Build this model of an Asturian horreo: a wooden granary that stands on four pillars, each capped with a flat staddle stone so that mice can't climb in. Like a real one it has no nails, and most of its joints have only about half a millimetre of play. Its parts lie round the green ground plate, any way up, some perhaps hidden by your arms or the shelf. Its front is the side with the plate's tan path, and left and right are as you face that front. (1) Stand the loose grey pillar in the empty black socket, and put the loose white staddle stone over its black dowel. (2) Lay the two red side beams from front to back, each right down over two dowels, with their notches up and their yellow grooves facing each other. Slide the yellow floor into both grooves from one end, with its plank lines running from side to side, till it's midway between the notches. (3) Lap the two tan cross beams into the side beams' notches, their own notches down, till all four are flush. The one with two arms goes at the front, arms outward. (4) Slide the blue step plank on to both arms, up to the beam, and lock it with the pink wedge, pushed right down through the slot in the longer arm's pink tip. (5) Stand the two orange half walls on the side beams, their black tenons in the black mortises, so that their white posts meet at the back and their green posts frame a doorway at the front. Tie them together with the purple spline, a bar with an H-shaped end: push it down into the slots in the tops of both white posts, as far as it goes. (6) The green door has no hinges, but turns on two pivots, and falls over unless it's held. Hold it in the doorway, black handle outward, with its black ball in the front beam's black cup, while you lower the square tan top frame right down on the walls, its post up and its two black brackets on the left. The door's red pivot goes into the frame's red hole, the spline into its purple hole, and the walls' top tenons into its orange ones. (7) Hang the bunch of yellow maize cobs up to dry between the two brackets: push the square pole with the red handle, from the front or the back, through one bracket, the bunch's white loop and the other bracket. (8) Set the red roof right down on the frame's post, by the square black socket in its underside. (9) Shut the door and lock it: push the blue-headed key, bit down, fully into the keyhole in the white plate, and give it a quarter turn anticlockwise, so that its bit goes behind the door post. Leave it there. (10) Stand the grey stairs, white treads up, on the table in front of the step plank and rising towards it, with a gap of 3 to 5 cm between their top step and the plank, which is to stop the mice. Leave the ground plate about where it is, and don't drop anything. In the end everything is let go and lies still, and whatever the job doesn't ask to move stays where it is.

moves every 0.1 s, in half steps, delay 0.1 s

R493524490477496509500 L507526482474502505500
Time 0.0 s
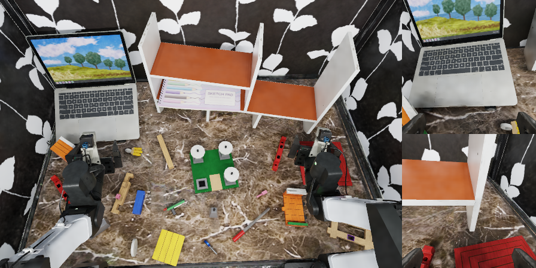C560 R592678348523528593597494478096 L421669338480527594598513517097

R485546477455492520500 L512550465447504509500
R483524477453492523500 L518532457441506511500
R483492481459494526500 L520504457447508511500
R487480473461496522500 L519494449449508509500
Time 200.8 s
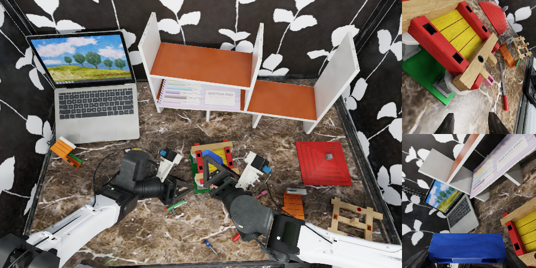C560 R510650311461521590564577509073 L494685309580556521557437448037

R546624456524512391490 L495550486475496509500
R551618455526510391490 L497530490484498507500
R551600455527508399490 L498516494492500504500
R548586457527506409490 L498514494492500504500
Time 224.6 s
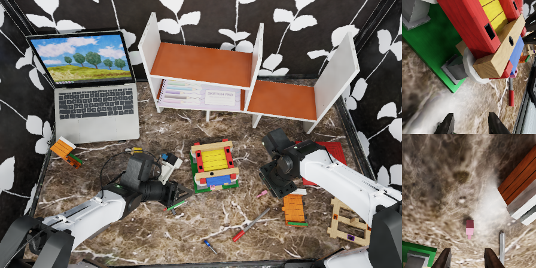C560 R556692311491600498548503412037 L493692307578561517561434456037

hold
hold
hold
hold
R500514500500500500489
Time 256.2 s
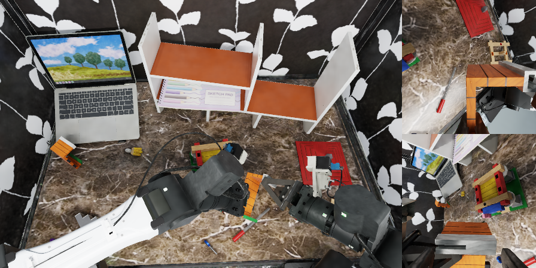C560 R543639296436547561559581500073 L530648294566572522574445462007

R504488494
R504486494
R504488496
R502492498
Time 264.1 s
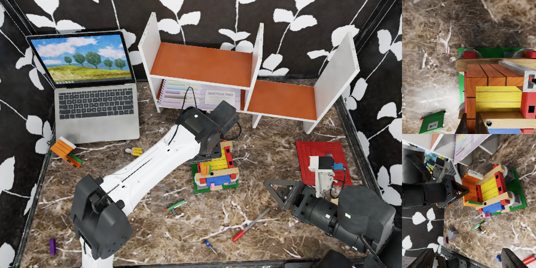C560 R544637295436547561559581501073 L500672330495597525598501518007

L498508502
L498504502
hold
hold
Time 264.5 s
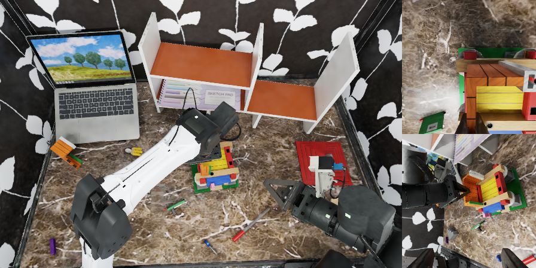C560 R544637295436547561559581501073 L500672330494597525598501518007

hold
L498504500
L500508500
L500510498
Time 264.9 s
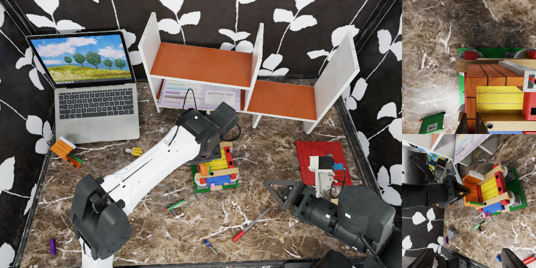C560 R544637295436547561559581501073 L500673329495597525598501518007

L500510498
L500506498
L498506500
L498506500
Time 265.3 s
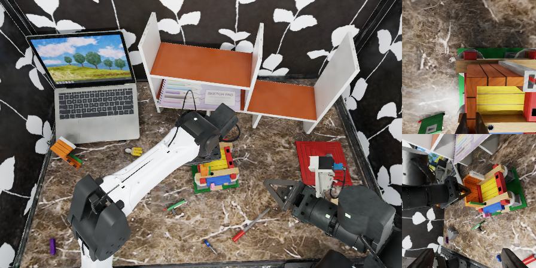C560 R544637295436547561559581501073 L500673329495597526598500518007

L498506500
L500506498
L500506498
L500506498
L500506500
L500506500
L500506500
L500506498
L500506498
L500506498
L500504500498500502514
L500502500500500500514
L500502500500500500512
hold
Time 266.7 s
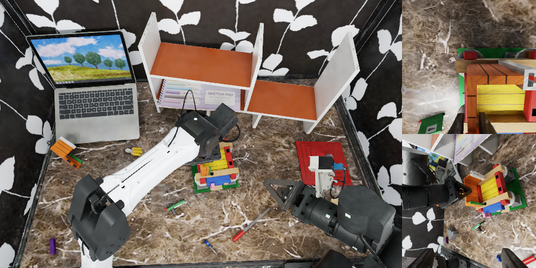C560 R544637295436547561559581501073 L499674329495597525598501518019

L502496500
L502496502
L502496502
L502496502
L502496502
L502496502
L502496502
L502496502
L502496502
L502496502
L502496502
L498488496498500502500
L495482488
L493476484496500504500
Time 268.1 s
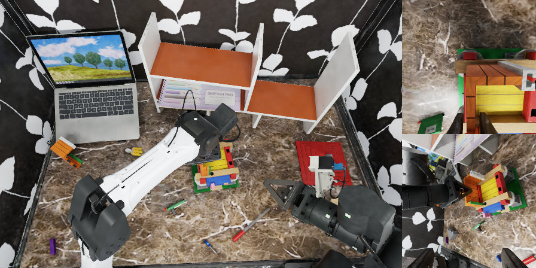C560 R544637295436547561559581501073 L500672330496596527598499518019

L487476475494498506500
L491462475496500506500
L493452476
L493438482504502504540
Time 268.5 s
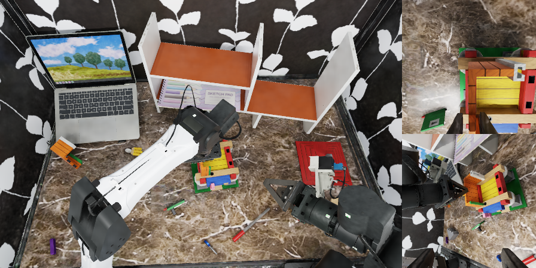C560 R544637295436547561559581501073 L500667329495596526598500518019

L489430489510504503540
L478422493518504503540
L474406495524504501526
L472390494528506500514
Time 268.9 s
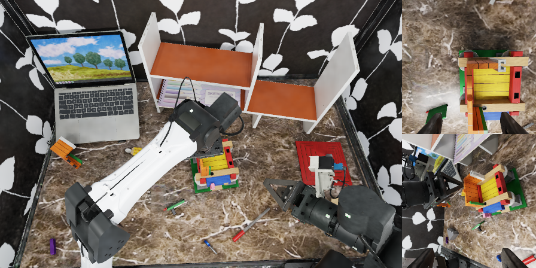C560 R544637295436547561559581501073 L499657329496595532599498517072

L470384494530506498505
L466392490528506500500
L463398488526506501500
L461402486526506501500
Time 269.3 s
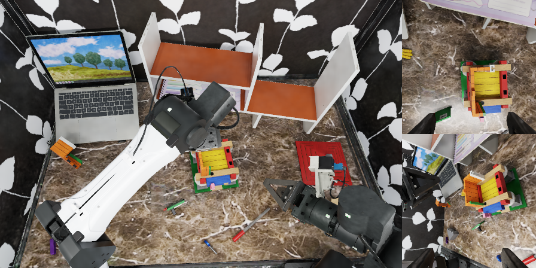C560 R544637295436547561559581501073 L495640329501589546599492514076

L459404484526506501500
L453406479526504503500
L451404477526502503500
L447408475526502503500
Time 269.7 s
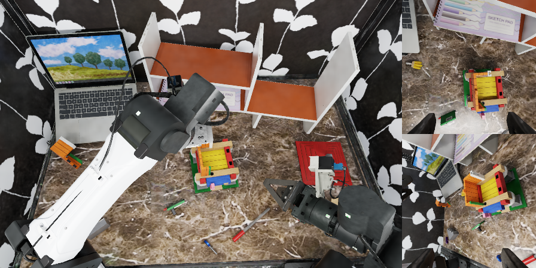C560 R544637295436547561559581501073 L490625327503582557599488512076

L443414473526502503500
L440418469524502503500
L437420471524500503500
L434424470522498505500
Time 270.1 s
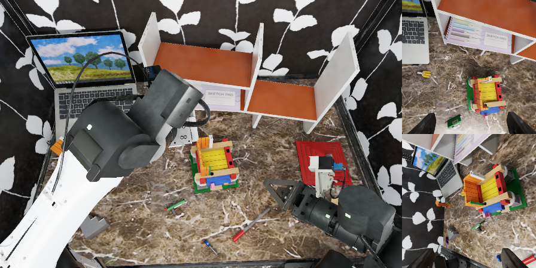C560 R544637295436547561559581501073 L483612323505574567599485509076

L432430468522498507500
L424438466520498509500
L418444464518496509500
L414452459513496511500
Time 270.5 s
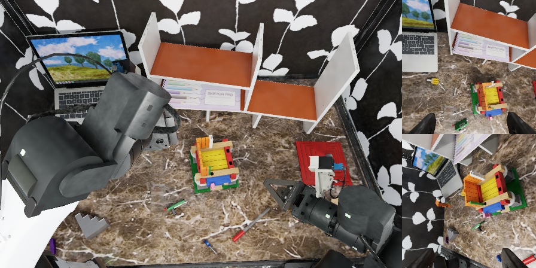C560 R544637295436547561559581501073 L473601318504567574599485508076

L414462459511496513500
L439480473507498510500
L439498471501498514500
L437518471493498516500
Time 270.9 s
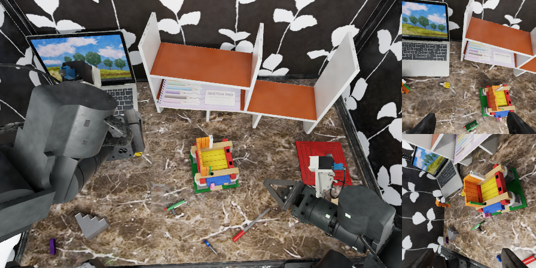C560 R544637295436547561559581501073 L462594311502562578599486508076

L437548473483496519500
L441568475475498519500
L461582482469500516500
L477580489469502510500
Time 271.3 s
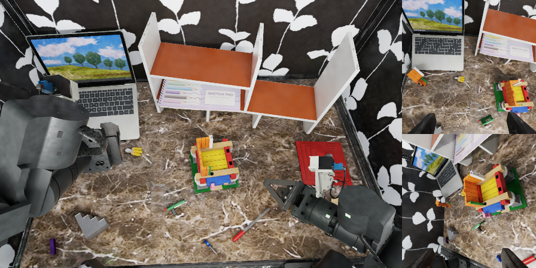C560 R544637295436547561559581501073 L450602307492569572599496514076

L490572495472504506500
L498548496482504503500
L498538496484504501500
L498536494486502501500
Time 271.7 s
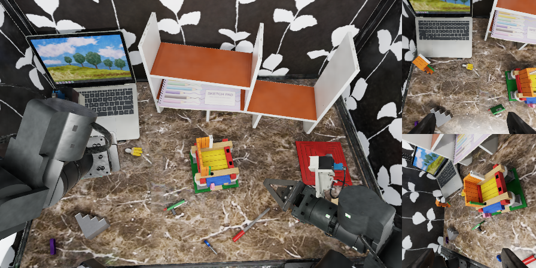C560 R544637295436547561559581501073 L449610307490576564599501514076

L496538494486502501500
L498536494486502501500
L496532496488502501500
L496528496490500501500
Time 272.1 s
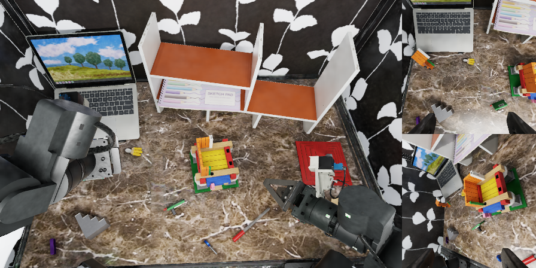C560 R544637295436547561559581501073 L448614306489579560599503515076

L496530496488500501500
L498528496490500499500
L498524496490500499500
L500520496492502500500
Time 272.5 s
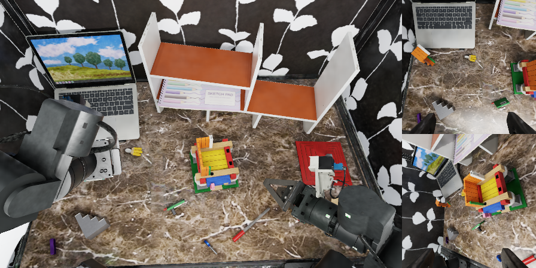C560 R544637295436547561559581501073 L447617306488582556599504515076

L500514496
L500514498
L500514498
L500512498
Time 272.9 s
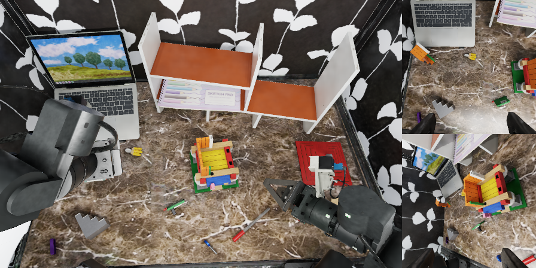C560 R544637295436547561559581501073 L447618306488582556599504515076

L500508498
hold
hold
hold
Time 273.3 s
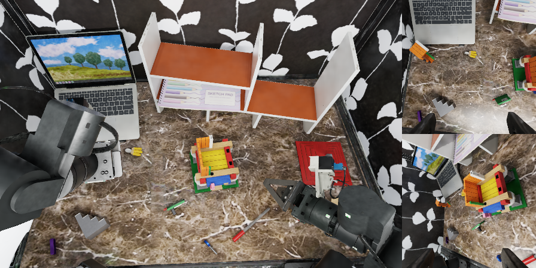C560 R544637295436547561559581501073 L447619305489583554599504514076

L494530498490498501500
L490560493478496501500
L492556496478496501500
L494558494476496499500
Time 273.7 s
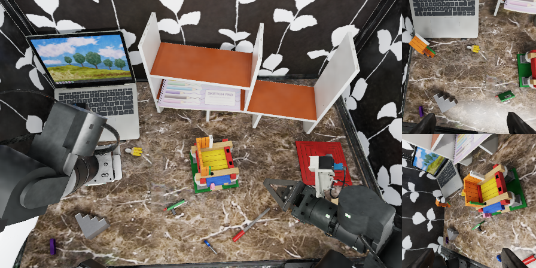C560 R544637295436547561559581501073 L445626304486588546598507516076

L494564494474496497500
L494558494476496499500
L494562492474494497500
L492566492472492494500
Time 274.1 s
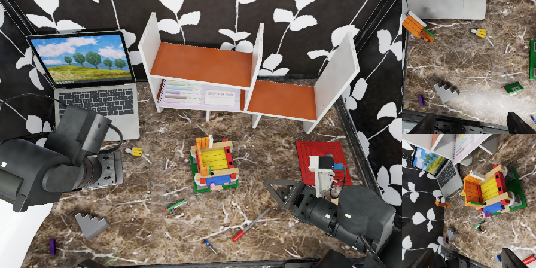C560 R544637295436547561559581501073 L443635302486593535598508518076

L492558494476494495500
L490564493474490493500
L490568495472488491500
L492558496476490493500
